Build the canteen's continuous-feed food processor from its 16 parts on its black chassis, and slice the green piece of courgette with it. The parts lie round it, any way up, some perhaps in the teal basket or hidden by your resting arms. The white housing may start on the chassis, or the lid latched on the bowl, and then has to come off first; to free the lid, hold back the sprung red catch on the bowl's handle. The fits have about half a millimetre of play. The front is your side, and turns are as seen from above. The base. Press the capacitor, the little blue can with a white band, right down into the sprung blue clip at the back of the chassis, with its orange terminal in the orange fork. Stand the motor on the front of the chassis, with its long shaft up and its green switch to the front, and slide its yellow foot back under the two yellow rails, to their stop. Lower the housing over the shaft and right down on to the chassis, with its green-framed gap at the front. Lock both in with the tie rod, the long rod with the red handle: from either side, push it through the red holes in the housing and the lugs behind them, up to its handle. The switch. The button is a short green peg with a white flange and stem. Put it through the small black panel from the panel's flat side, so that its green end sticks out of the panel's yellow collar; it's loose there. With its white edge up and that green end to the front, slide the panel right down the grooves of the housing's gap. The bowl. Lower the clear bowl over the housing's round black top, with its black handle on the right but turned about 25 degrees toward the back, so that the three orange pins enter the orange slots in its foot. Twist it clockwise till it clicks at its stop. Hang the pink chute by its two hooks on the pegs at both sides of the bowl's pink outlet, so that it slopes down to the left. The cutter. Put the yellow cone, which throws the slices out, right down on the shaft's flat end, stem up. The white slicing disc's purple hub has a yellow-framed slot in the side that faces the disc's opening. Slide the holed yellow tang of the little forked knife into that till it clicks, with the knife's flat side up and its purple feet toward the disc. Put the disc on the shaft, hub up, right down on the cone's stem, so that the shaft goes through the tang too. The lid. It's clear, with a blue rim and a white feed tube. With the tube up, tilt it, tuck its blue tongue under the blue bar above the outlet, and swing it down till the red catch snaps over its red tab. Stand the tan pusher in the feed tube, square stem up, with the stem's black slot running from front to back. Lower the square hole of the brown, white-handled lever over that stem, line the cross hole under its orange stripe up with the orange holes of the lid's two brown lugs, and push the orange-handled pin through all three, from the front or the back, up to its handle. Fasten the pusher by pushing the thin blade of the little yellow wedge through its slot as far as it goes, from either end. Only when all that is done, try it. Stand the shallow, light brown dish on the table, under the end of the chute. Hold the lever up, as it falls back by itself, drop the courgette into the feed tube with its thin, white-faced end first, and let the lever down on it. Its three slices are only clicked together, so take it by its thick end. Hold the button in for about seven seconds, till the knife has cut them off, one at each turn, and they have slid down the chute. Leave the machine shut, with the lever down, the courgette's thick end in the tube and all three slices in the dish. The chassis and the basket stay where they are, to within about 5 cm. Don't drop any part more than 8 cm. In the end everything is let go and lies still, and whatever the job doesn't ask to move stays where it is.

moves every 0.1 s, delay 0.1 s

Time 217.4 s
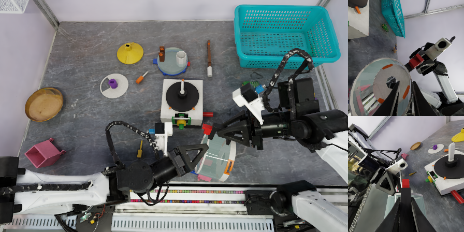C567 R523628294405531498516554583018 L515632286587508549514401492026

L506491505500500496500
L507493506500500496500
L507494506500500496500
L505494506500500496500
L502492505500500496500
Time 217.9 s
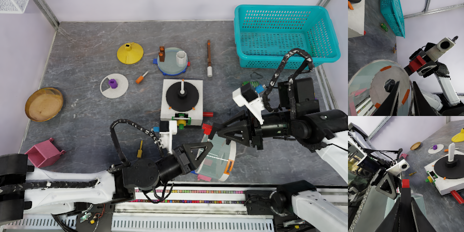C567 R523628294405531498516554583018 L517632287587508549514401492026

L500491503500500495500
L499492502500500496500
L499492502500501496500
L499493502500500496500
L499493502500500496500
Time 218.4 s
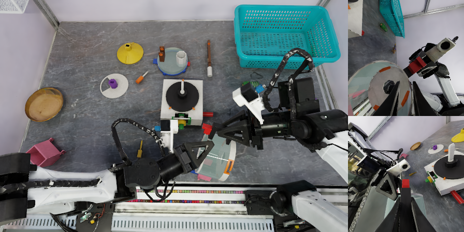C567 R523628294405531498516554583018 L518632288587507549513401492026

L500495501
L500498500
hold
hold
L500503500
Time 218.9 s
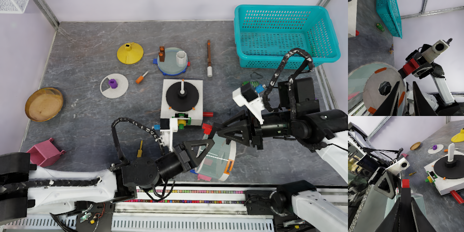C567 R523628294405531498516554583018 L518629288587504549509401492026

L500503500
L500503500
L499502500
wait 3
L499501500500500501474
L499502500500500501474
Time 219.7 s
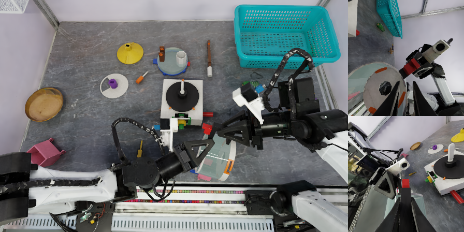C567 R523628294405531498516554583018 L518630288587504549509401492018

L499501500500500501491
L500500499500500500495
L500500499500500500495
L500500499500500500495
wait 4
R500500500500501499514
R500501500500501499514
R500501500500501499512
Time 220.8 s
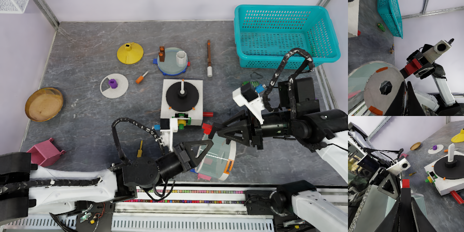C567 R523628294405531498516554583024 L518631288587506549510401493007

L499495501
R501502500 L500492501501500497495
R501503500 L500492501501500497495
R509500501 L500492500501500497495
R517498501 L500492500501500497495
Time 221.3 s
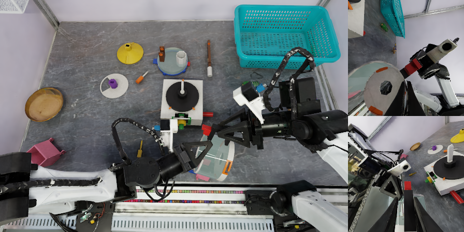C567 R524627294405531499517554583030 L518632288587508548513401493007

R516497500 L500492500501500497495
R515498495 L500492501501500497495
R513497490498497502500 L500493500
R514495491497498503500 L500494500
R509495491497498504500 L500496500
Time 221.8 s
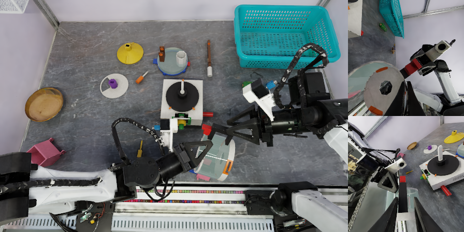C567 R530626297406535502520551583030 L518631288587507549511401493007

R507495491497497503500 L500496500
R506495492497498503500 L500497500
R507493494497498504500 L500498500
R508494494497499504500
R508494494496499504500
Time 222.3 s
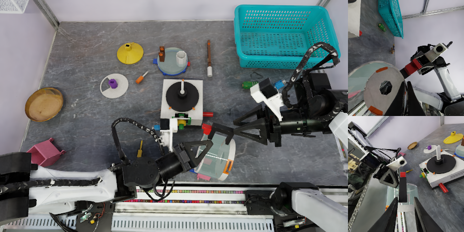C567 R534625296406535501519550584030 L518631288587505549510401493007

R506494493496499504500
R502494493496499504500
R500495493496499503500
R499496494496500503500
R499496495495500503500
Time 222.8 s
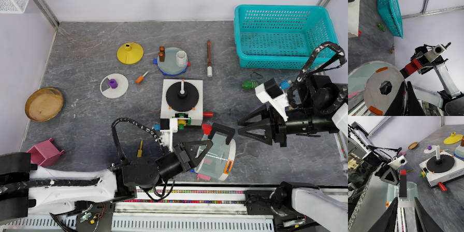C567 R536625296406534500518549585030 L518630288587505548510401492007

R499496496495500503500
R499497497496500503500
R499497498497501503500
R500498499498501502500
R500498500
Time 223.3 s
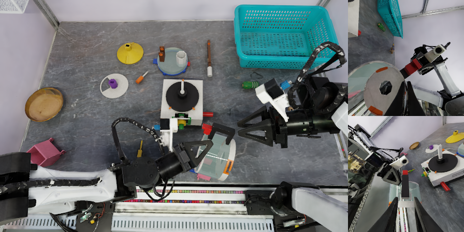C567 R536624295405533499517552584030 L518630288587505548510401492007

hold
hold
hold
hold
L491489504502498505495
L482478509503497509495
